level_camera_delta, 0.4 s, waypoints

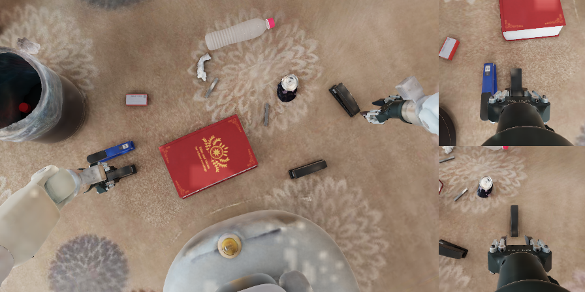R 466 1019 191, -16 97 20, 79 0 61, 50. L -325 1099 -13, 24 97 8, 33 0 -95, 30. Camera 1120, 1 100 7, 100 -1 0

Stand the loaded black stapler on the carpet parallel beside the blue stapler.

R500500500500500500501 L505501499500494499470
